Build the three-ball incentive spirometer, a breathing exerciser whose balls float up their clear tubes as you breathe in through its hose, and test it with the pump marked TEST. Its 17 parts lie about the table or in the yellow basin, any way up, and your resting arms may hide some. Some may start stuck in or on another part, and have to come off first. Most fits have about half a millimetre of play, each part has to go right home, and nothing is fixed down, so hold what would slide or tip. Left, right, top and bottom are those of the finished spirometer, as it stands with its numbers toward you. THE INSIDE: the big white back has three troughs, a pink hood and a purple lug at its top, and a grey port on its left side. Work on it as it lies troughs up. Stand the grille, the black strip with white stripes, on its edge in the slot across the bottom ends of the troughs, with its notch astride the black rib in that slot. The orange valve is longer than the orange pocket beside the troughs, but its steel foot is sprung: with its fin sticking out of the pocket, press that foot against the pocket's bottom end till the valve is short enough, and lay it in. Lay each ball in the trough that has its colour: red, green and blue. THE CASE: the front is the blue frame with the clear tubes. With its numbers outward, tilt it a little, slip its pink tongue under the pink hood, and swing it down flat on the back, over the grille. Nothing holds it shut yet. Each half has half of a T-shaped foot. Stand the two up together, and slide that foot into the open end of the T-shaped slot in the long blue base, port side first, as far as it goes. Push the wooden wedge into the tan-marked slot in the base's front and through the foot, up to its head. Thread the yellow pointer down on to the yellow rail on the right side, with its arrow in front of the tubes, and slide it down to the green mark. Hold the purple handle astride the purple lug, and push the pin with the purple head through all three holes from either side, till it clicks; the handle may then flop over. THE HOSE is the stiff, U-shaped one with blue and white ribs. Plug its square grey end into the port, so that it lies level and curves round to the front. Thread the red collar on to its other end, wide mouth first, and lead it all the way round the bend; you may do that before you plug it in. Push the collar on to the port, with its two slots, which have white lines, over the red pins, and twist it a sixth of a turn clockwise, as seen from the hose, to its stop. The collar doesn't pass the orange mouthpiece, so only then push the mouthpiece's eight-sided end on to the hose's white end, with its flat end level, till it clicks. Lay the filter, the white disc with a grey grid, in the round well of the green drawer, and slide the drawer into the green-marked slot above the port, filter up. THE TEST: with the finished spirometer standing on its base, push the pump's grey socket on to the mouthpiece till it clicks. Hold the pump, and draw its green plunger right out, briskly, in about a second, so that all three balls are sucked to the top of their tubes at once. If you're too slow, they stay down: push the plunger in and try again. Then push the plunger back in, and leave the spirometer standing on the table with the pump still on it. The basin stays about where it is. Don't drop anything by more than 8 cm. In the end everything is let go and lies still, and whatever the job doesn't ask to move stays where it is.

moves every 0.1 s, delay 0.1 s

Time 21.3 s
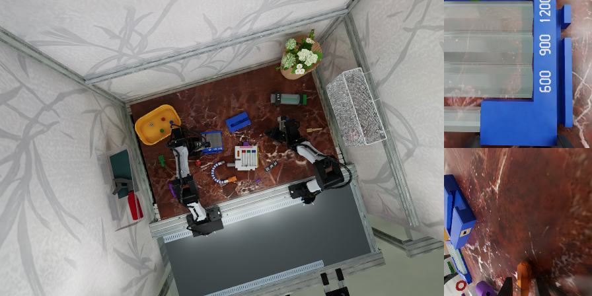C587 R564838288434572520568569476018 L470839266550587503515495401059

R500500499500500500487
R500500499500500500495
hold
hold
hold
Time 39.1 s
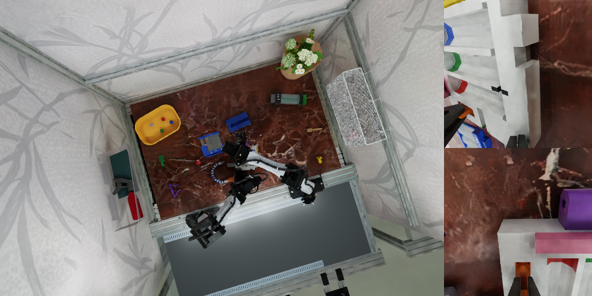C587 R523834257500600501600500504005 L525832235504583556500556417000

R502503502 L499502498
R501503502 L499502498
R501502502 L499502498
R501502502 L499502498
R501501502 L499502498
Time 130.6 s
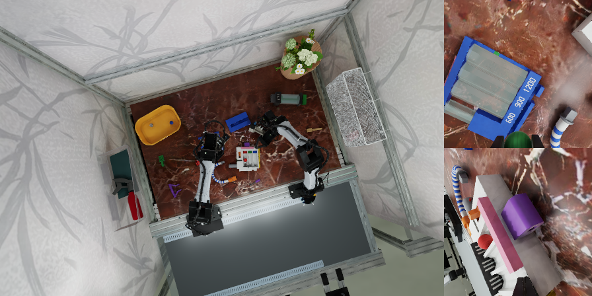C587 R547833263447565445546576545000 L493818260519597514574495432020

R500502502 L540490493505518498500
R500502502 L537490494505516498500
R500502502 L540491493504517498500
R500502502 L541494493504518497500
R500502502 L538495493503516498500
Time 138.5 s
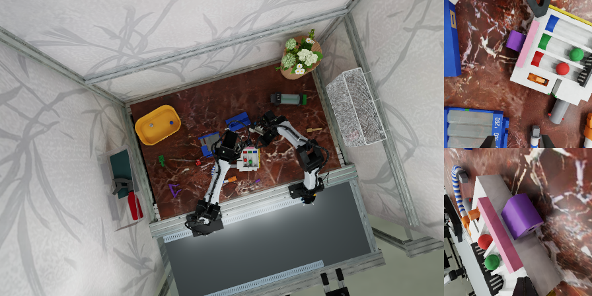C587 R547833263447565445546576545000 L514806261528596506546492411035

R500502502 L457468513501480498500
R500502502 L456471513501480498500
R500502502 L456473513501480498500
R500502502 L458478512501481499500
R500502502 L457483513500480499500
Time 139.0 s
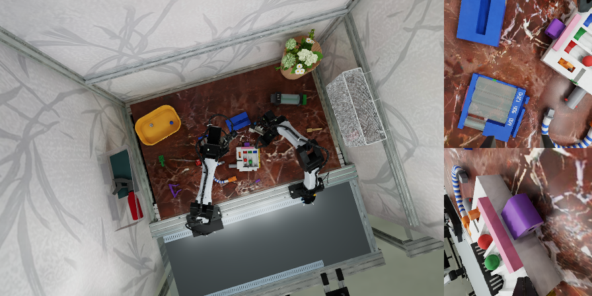C587 R547833263447565445546576545000 L499798267529595514565492424035

R500502502 L456487514499480499500
R500502502 L458491514498481499500
R500502502 L456494515498480499500
R500502502 L455497515498479498500
R500502502 L458496514499480498500
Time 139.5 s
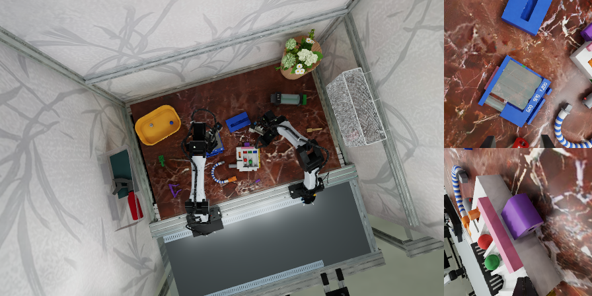C587 R547833263447565445546576545000 L484796272527594519580490440035

R500502502 L456498515499480499500
R500502502 L455499515499479499500
R500502502 L458500514499480499500
R500502502 L456503514499480499500
R500502502 L454505515500479499500
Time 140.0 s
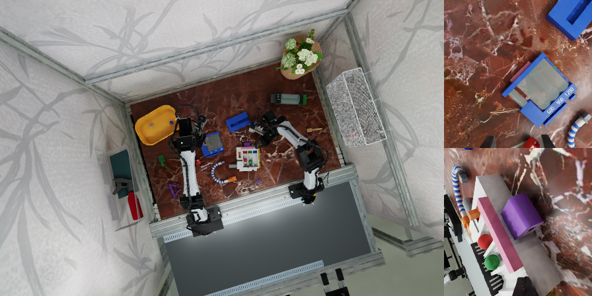C587 R547833263447565445546576546000 L469798278524594524591487460035

R500502502 L455506515500480499500
R500502502 L454508516500479499500
R500502502 L453509518501479500500
R500502502 L454509518501480500500
R500502502 L453512518501480501500
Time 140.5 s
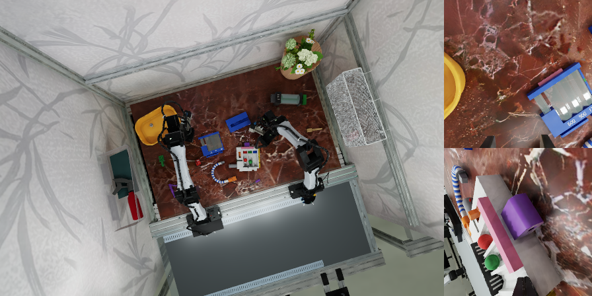C587 R547833263447565445546576546000 L455803283522594527597483481035

R500502502 L452513518501479501500
R500502502 L451515517501479501500
R500502502 L451518516501479501500
R500502502 L450519515501479502500
R500502502 L453519514501480502500
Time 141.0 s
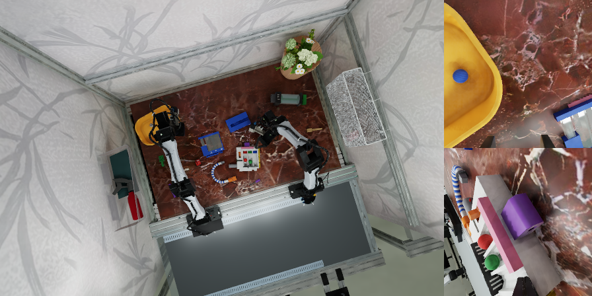C587 R547833263447565445546576546000 L442812289518594530598480502035

R500502502 L462512511501484503500
R500502502 L467510509501487503500
R500502502 L471508507501489503500
R500502502 L472508506502489504500
R500502502 L472509504501490503500
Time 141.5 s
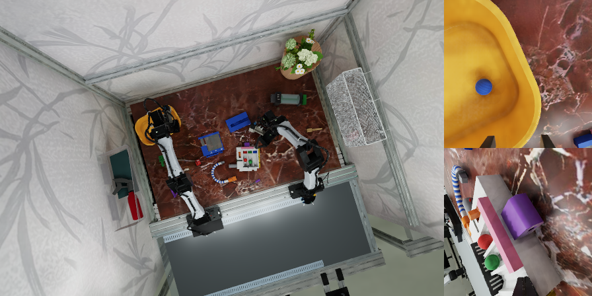C587 R547833263447565445546576546000 L434819294515593532597479515035

R500502502 L473508502500491503500
R500502502 L475508501500492503500
R500502502 L476507501500492503500
R500502502 L478504501500492504500
R500502502 L478504501500493504500
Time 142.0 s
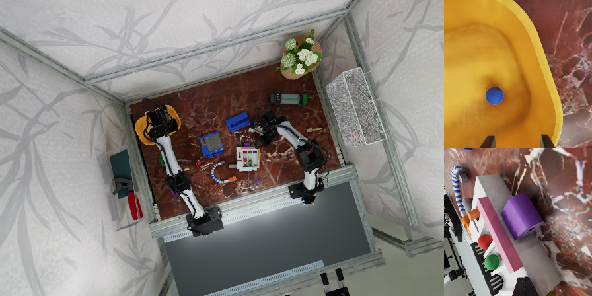C587 R547833263447565445546576546000 L431823295514593533596478520035

R500502502 L477505501500493504500
R500502502 L478502501501493504500
R500502502 L479498500501494504500
R500502502 L481496499501495504500
R500502502 L482496498500495504500
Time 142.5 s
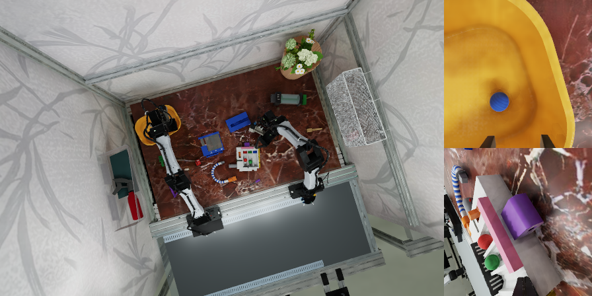C587 R547833263447565445546576546000 L430826296513593533595479522035

R500502502 L482497498500495504500
R500502502 L482496498500495504500
R500502502 L485497498500496503500
R500502502 L489499498500497502500
R500502502 L496501499
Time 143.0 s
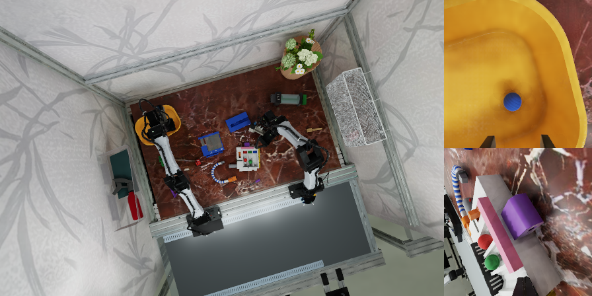C587 R547833263447565445546576546000 L426825295509593534595481526035

R500502502
R500502502 L502501500
R500502502 L503501500
R500502502 L503501500
R500502502 L502501500
R500502502 L502501500
R500502502 L502501500
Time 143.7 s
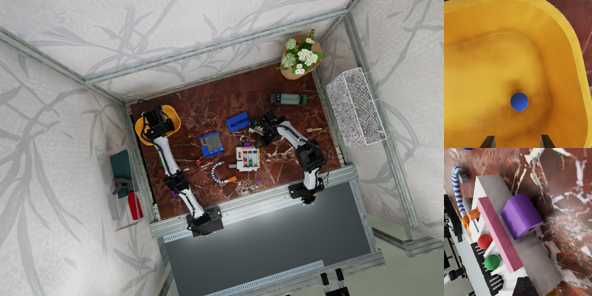C587 R547833263447565445546576546000 L424825295508594534595482527035

R500502502 L502501500
R500502502
R500502502
R500502502 L502511503
R500502502 L504519507
R500502502 L504521508
R500502502 L504522509
R500502502 L504518509
R500502502 L503514508
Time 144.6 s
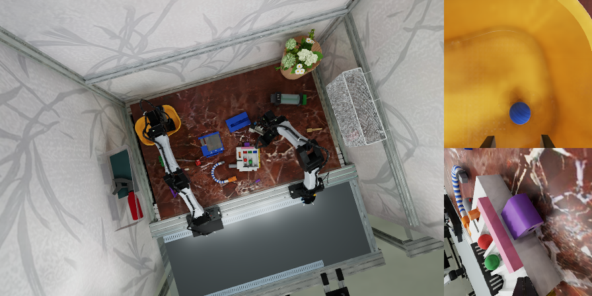C587 R547833263447565445546576546000 L425831296509594533594482527035

R500502502 L502512508
R500502502 L502509506
R500502502 L502509506
R500502502 L502509506
R500502502 L502509506
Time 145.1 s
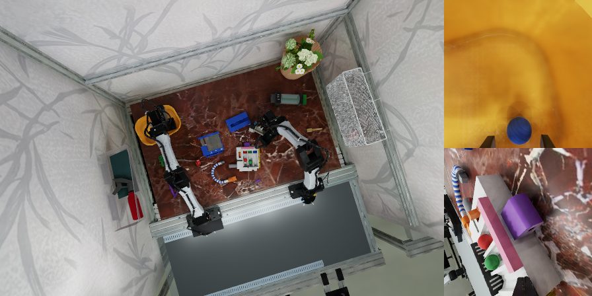C587 R547833263447565445546576546000 L425835298509594534594481527035

R500502502 L502508506
R500502502 L502504505
R500502502 L501499505
R500502502 L501497505
R500502502 L501497504
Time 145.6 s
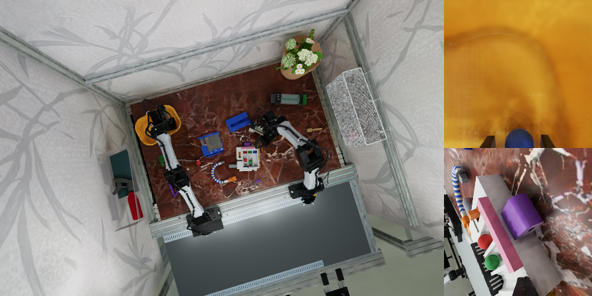C587 R547833263447565445546576546000 L425838299509594533594481527035

R500502502 L502498503
R500502502 L502498503
R500502502 L501498503
R500502502 L500498502
R500502502 L499498501
R500502502 L499498501
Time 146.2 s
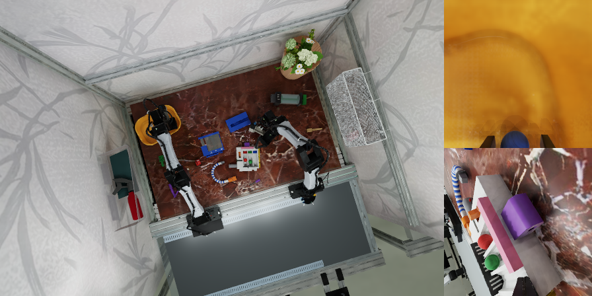C587 R547833263447565445546576546000 L426838299509594534594481527035

R500502502 L499498501
R500502502 L499498501
R500502502 L499498501
R500502502
R500502502
R500502502
R500502502
R500502502 L500500500500501499480
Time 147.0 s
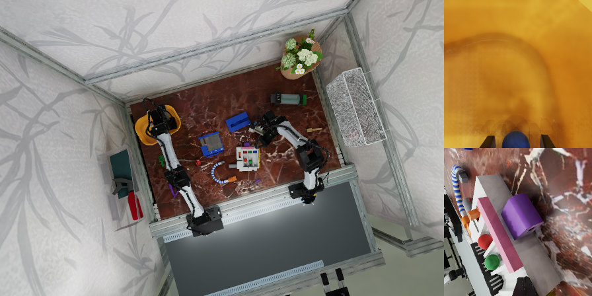C587 R547833263447565445546576546000 L426838300508594534595482527035

R500502502 L500500500500501499480
R500502502 L500501499500501499489
R500502502 L501503497499500499495
R500502502 L502503497499500499495
R500502502 L502503497499500499495
R500502502 L501503497499500499505
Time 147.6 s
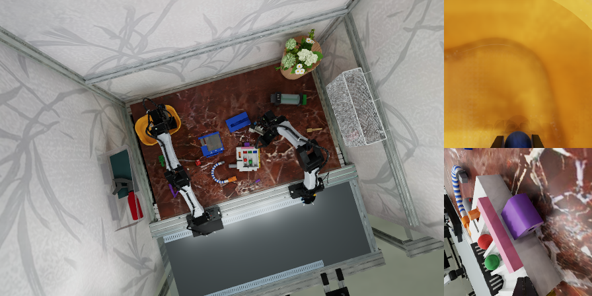C587 R547833263447565445546576546000 L425837300508593535595482527020

R500502502 L501501498
R500502502 L502501498
R500502502 L502501498
R500502502 L502501498
R500502502 L501501498
R500502502 L501501498
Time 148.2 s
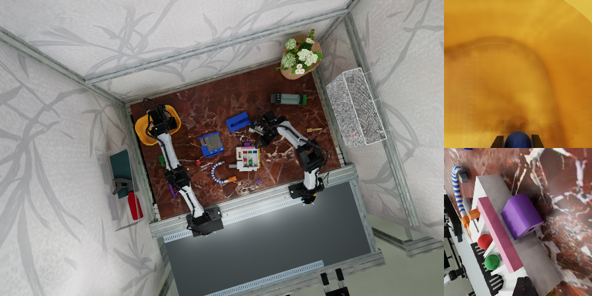C587 R547833263447565445546576546000 L426838300508593535595482527020

R500502502 L501501498
R500502502 L502501498
R500502502 L502501498
R500502502 L501501498
R500502502
R500502502
R500502502 L499482493
R500502502 L497464486
R500502502 L497445487505500501500
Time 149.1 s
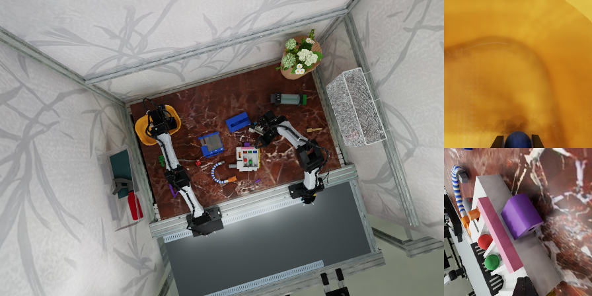C587 R547833263447565445546576546000 L426838299509594534594481527020

R500502502 L496426493511499504500
R500502502 L491429503515499506500
R500502502 L501434507516504507500
R500502502 L513448504514509507500
R500502502 L523459499510512506500
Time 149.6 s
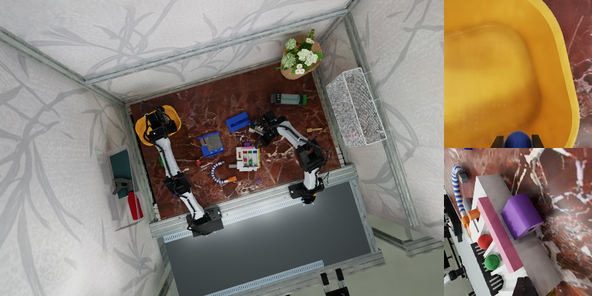C587 R547833263447565445546576546000 L429824293511593535594479526020

R500502502 L529461499510516507500
R500502502 L535460503512519507500
R500502502 L536462501512519507500
R500502502 L535464501512519507500
R500502502 L534466500512519507500
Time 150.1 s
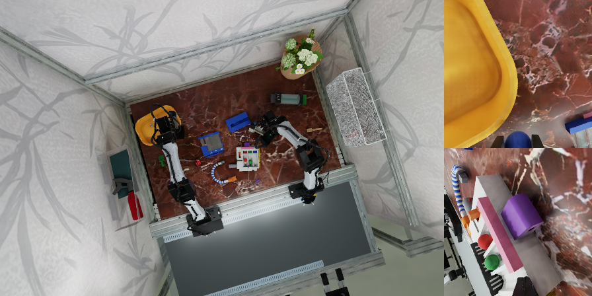C587 R547833263447565445546576546000 L443820286517593532598480508020

R500502502 L532468500511519507500
R500502502 L534469500511519506500
R500502502 L536470499511520506500
R500502502 L535472498511519506500
R500502502 L536474498511519505500
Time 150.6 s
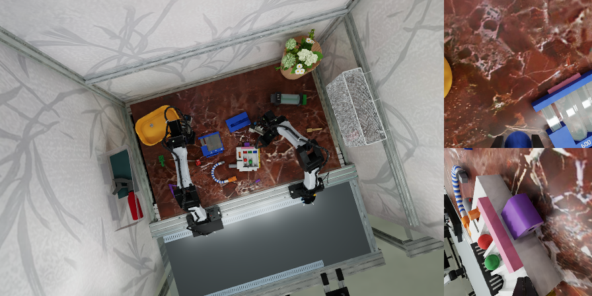C587 R547833263447565445546576546000 L458818280522594528597482485020

R500502502 L537474498511519505500
R500502502 L535476499511518505500
R500502502 L536477498510519505500
R500502502 L537478498511519504500
R500502502 L536479498510518504500
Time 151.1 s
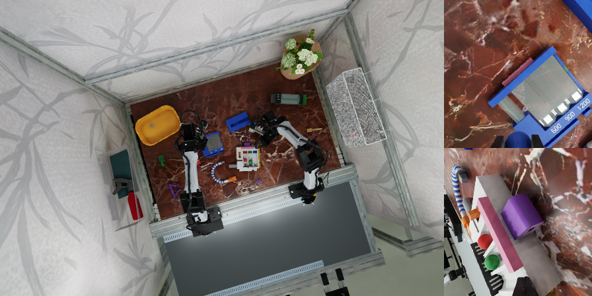C587 R547833263447565445546576546000 L474817274526594523591484462020

R500502502 L537480496510518504500
R500502502 L538481497510519503500
R500502502 L536482497510518503500
R500502502 L537483497510518503500
R500502502 L538484496510518503500
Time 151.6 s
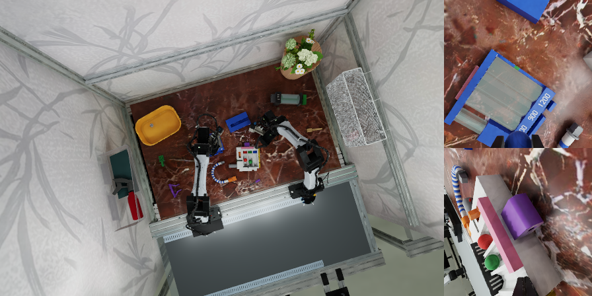C587 R547833263447565445546576546000 L489817268528595516580486442020

R500502502 L537484497510518503500
R500502502 L537485497510518502500
R500502502 L537487497510518502500
R500502502 L536488497510517502500
R500502502 L538489497510518502500
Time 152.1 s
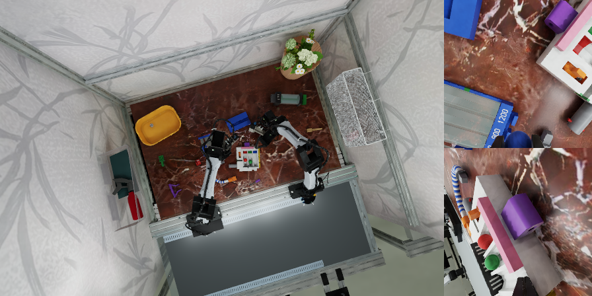C587 R547833263447565445546576546000 L505819261530595508565486425020

R500502502 L539489498510518502500
R500502502 L537491498510517502500
R500502502 L538494498509517502500
R500502502 L538498497508517502500
R500502502 L538501498508517502500
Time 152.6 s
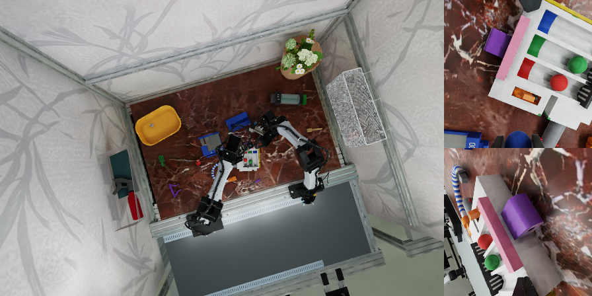C587 R547833263447565445546576546000 L521820255530595503546489412020

R500502502 L539505498507517502500
R500502502 L540507499507517502500
R500502502 L539505502507516501500
R500502502 L530499508508512500500
R500502502 L527496511508510499500
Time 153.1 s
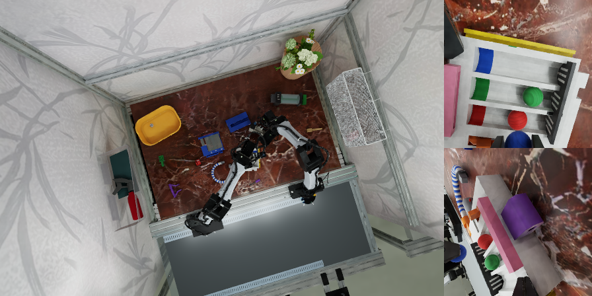C587 R547833263447565445546576546000 L535826248526596495525488404020

R500502502 L523497511508508499500
R500502502 L523498511508508499500
R500502502 L523499509507508499500
R500502502 L521497511507507499500
R500502502 L518495513508506498500
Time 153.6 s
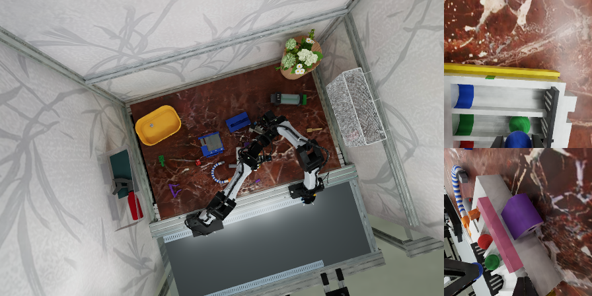C587 R547833263447565445546576546000 L542829246525597493515489402020

R500502502 L516495513508505498500
R500502502 L516495512507504498500
R500502502 L516496512507504498500
R500502502 L517496512507504499500
R500502502 L514494513507504498500
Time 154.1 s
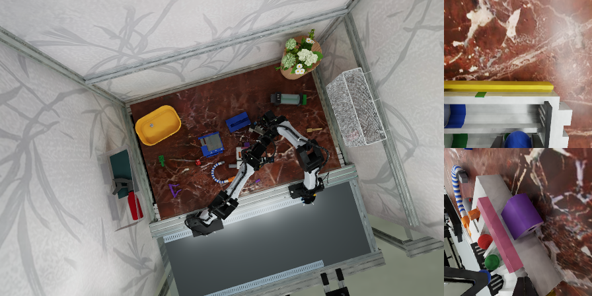C587 R547833263447565445546576546000 L545830245524597492511489401020

R500502502 L512492515507503498500
R500502502 L510491515507502498500
R500502502 L509491515507501498500
R500502502 L509492515506501498500
R500502502 L509492514506501498500
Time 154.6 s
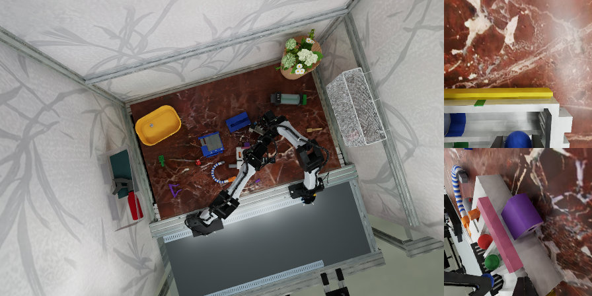C587 R547833263447565445546576546000 L547831245525597493509490401020

R500502502 L508493512506501498500
R500502502 L504496507504501499500
R500502502 L502498503
R500502502 L501498502
R500502502 L501499502
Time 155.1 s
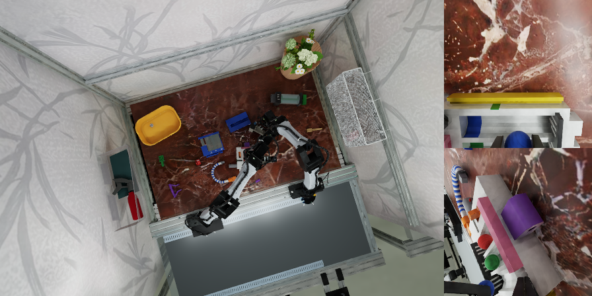C587 R547833263447565445546576546000 L548829248525597497508495400020

R500502502 L501498501
R500502502
R500502502
R500502502
R500502502 L500505500
R500502502 L501508500
R500502502 L500511500
R500502502 L499512498
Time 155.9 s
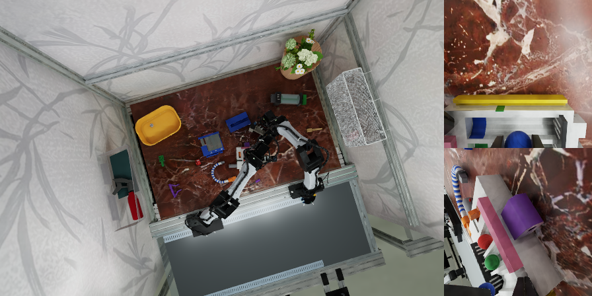C587 R547833263447565445546576546000 L549829249526596499507496400020

R500502502 L498515496
R500502502 L497517495
R500502502 L496519494498499502500
R500502502 L496520494498499502500
R500502502 L496517494498499502500
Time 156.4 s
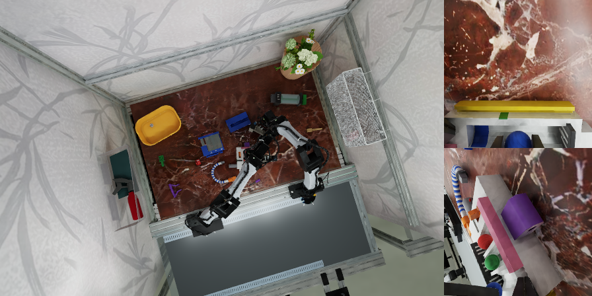C587 R547833263447565445546576546000 L550831250527596500507498400020

R500502502 L497513495498499502500
R500502502 L497511496498499502500
R500502502 L496510495498499502500
R500502502 L496510495497499502500
R500502502 L496510495497499502500
R500502502 L496510495497499502500
R500502502 L496509495497499502500
R500502502 L497509496
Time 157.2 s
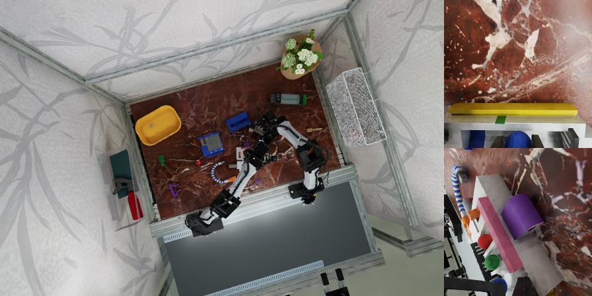C587 R547833263447565445546576546000 L549833249526597500507498400020

R500502502 L499505497
R500502502 L500502498
R500502502 L500502498
R500502502 L500502498
R500502502 L500502498
R500502502 L500502498
R500502502 L500502498
R500502502 L500502498
R500502502 L500502498
R500502502 L500502498
R500502502 L500502498
R500502502 L500502498499500500514
R500502502 L500502498499500500509
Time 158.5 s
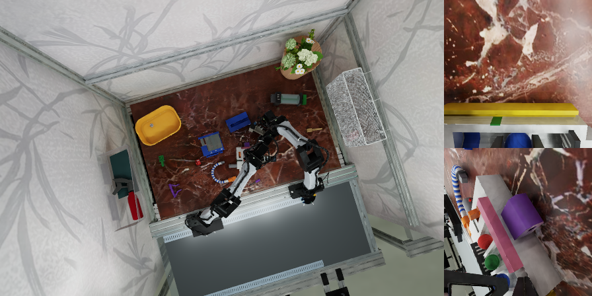C587 R547833263447565445546576546000 L549834249525597499508497400022

R500502502 L500502497499500500505
R500502502 L501502494
R500502502 L500491494
R500502502 L499479494
R500502502 L488474500501500500470
